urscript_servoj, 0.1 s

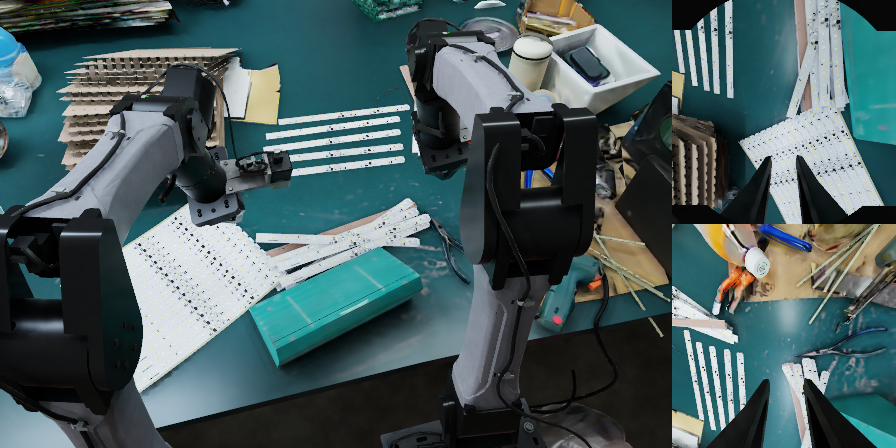R joints -8 108 91 -62 15 85, 388 -283 121, 15 -27 -95, -98 6 -17, 36. L joints -16 103 86 -56 10 72, 377 55 122, 22 -23 -95, -98 -4 -22, 28. Camera -108 7 717, 57 -13 -81, -23 -97 -1
servoj([-0.1408, 1.8765, 1.5961, -1.0893, 0.2589, 1.4909]) # right
rq_move(155) # right
servoj([-0.2835, 1.7997, 1.4947, -0.9713, 0.1685, 1.2485]) # left
rq_move(176) # left

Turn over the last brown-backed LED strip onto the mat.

rq_move(157) # right
servoj([-0.2625, 1.7148, 1.4180, -0.9568, 0.1408, 1.2537]) # left
